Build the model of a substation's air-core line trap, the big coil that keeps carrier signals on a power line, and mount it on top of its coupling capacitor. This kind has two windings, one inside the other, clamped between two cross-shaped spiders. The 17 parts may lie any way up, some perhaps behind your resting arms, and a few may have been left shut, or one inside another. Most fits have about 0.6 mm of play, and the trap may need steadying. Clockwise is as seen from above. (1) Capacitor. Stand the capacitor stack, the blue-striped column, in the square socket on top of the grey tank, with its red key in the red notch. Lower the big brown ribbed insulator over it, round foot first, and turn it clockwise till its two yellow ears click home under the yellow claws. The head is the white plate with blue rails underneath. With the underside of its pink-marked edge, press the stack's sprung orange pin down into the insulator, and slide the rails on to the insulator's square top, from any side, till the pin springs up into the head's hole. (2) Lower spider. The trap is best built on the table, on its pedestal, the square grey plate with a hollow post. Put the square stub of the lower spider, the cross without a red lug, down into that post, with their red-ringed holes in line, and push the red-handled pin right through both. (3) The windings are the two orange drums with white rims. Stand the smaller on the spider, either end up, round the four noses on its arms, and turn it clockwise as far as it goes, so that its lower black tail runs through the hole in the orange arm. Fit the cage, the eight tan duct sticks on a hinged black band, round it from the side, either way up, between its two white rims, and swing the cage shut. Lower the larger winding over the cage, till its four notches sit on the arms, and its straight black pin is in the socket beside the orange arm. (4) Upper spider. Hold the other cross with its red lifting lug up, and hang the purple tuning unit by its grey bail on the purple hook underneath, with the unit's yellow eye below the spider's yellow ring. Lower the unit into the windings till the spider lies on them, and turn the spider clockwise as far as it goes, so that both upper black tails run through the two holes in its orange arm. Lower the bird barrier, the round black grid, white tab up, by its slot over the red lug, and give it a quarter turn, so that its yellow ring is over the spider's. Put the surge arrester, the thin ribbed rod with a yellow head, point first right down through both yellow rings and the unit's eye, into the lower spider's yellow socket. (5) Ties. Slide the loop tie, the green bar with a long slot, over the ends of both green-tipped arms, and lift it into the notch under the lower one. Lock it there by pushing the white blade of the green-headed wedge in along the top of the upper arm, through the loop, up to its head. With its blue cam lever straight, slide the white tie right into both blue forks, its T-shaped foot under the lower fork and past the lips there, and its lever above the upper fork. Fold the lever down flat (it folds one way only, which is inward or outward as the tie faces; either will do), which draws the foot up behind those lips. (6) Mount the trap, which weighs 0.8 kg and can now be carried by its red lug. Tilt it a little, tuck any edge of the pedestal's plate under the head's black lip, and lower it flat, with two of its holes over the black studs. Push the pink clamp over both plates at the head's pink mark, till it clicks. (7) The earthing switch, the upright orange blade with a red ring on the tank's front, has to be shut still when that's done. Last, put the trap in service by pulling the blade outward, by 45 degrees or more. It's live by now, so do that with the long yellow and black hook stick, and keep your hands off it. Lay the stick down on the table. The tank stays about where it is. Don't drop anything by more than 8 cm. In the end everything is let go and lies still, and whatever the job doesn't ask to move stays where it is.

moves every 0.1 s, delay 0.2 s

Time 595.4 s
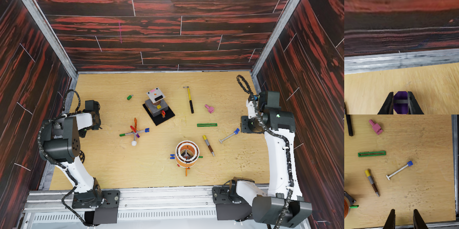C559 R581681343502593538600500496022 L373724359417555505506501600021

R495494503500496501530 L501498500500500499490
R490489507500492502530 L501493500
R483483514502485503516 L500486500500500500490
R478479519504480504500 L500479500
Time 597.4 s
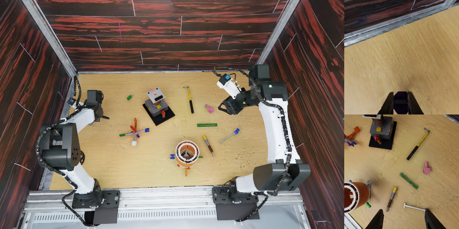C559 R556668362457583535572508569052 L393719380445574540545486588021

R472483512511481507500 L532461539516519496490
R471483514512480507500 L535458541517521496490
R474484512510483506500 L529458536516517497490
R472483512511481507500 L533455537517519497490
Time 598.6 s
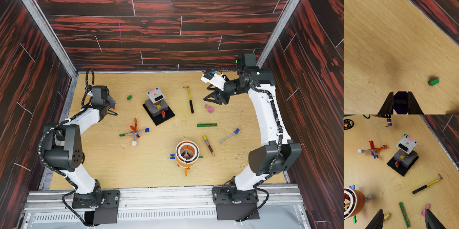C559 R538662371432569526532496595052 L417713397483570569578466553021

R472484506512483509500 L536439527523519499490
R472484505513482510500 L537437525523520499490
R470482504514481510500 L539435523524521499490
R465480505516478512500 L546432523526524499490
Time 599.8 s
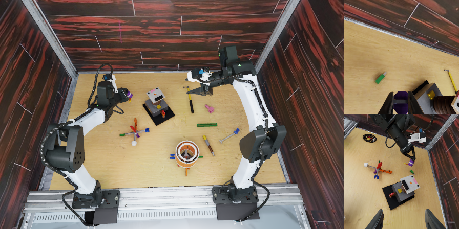C559 R517656376413548508491467594052 L444700405525550583590457498021

R477488498509488510500 L538425504529520499490
R481488498507490509500 L532429504527517499490
R481489497506491508500 L534427501528518499490
R482490497505492507500 L536425498530520500490
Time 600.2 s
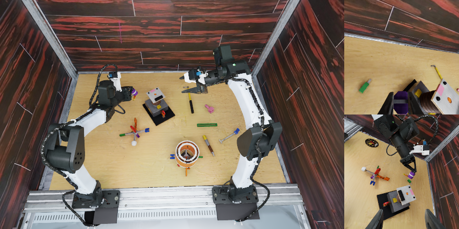C559 R512655377409542503484459590052 L452695405538541583589458480021

R485491497504494506500 L530429498528516499490
R488492497502495505500 L533426495529518500490
R492493498501496504500 L524432497526513499490
R493494498500497504500 L529429493528516499490
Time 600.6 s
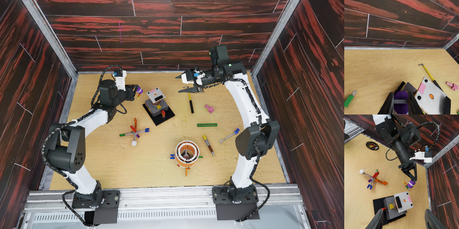C559 R508654376408538501481454587052 L459690404550533580585462463021

R494494498500497504500 L533425489531518499490
R494494497500497504500 L528429490529516499490
R494494496499497503500 L530427487531517499490
R494495496499497503500 L530426483532518499490
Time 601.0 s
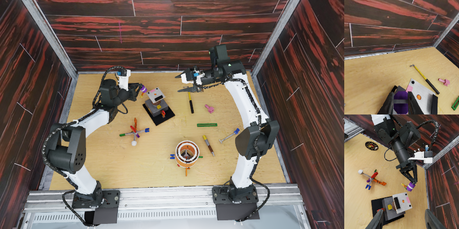C559 R508654377407538501481453586052 L465685403559526576580467449021

R494495496499497503500 L525431486529515499490
R494495496499497503500 L527430482531517499490
R494495496499497503500 L528429478533518499490
R494495496499497503500 L523433481530515498490
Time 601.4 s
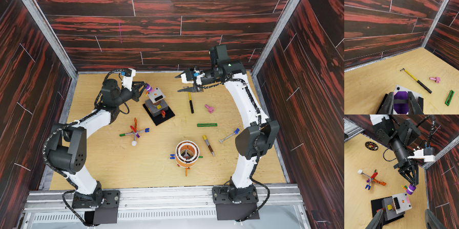C559 R508654377407538501481452586052 L472680400569518570572476435021

R495495497499497503500 L525432477531516498490
R497496498499498502500 L525432473532517499490
R499498498 L527431468535519499490
R499499498 L521436473531516498490
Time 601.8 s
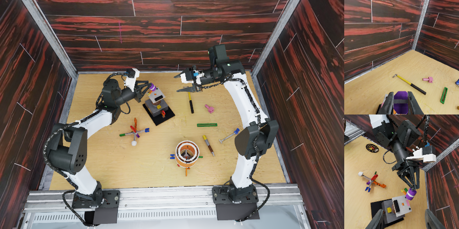C559 R507653376407536499480452586052 L478674396578510562563486423021

R500500498 L520436471532516498490
R500500498 L519437469533516498490
R500500498 L522436463536518498490
L522436460537519498490
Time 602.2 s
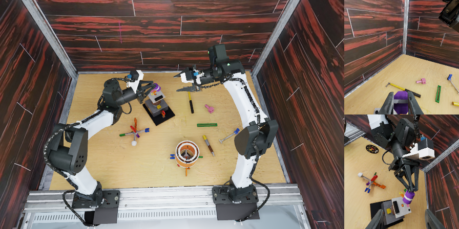C559 R507653376406535498480452585052 L484669390586503551551499414021

L516441467533515497490
L512444469531513497490
L510446471530512497490
L510448471528511497490
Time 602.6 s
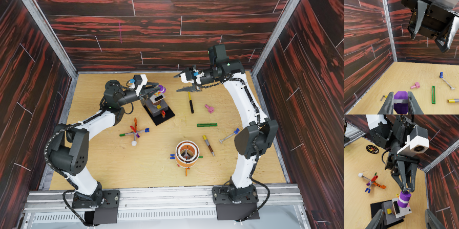C559 R507653376406535498480452586052 L490664383593496537537515408021

L508451475525509496490
L507452477523508496490
L505454479522507496490
L505455479522506496490
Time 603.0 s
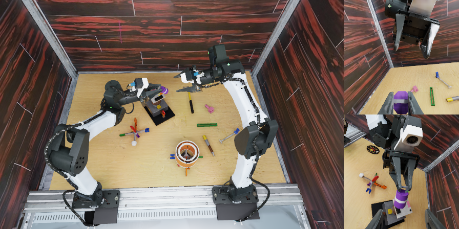C559 R507653376406535498480453586052 L492661378596493527528526408021

L505456479521506496490
L504457481519505496490
L504457482519505496490
L503457482519505496490
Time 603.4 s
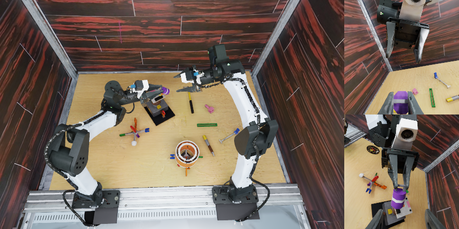C559 R507653376406535498480453586052 L493659376597491522524533409021

L503458483518505496490
L502459485517504496490
L502461487515503496490
L502462488514502496490
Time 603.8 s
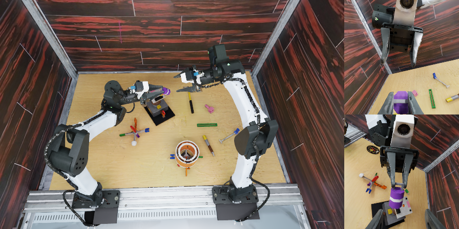C559 R507653376406535498480453586052 L494658374598490519521537409021

L501463488514501496490
L501463488514501496490
L501463489513501496490
L501465490512501496490
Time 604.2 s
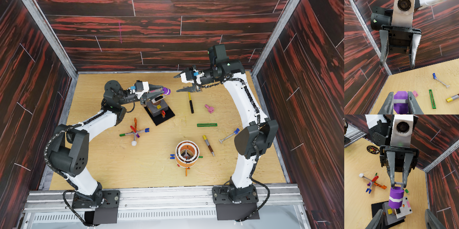C559 R507653376406535498480453586052 L494657373598490518520539410021

L501466490512501496490
L501466490512501496490
L501466490512501496490
L501466490512501496490
L501466490512501496490
L501469491511501496490
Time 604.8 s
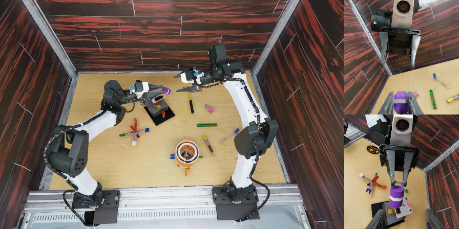C559 R507653376406535498480453586052 L494656373598490518520540410021

L500478494508501497490
L500491498504501499490
hold
L500502501
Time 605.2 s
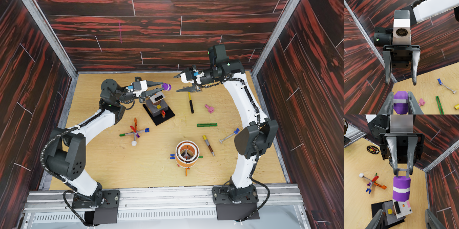C559 R507653376406535498480453586052 L495648371598485515521548415021

L500502502
L500502502
L500502502
L500502502
L500502502
L500502502
L500503502
L500503502
L500503502
L500503502
R497501499 L501503502
R494501499500501500500 L501503502
R494502499 L501503502
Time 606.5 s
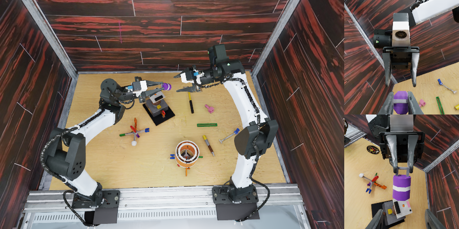C559 R507653376406535498480453586052 L495647370598485514520549415021

R494502499 L500504502
R495500499500503499500 L500504502
R495498499500503499500 L500504502
R495498498501504499500 L500504502
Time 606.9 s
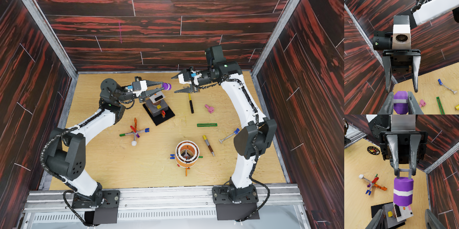C559 R504654376406535496479453586052 L495647370598485514520549415021

R495496498502504499500 L501504502
R497496499502504499500 L501504501
R496495500503504499500 L501504502
R496496501502504498500 L500504502
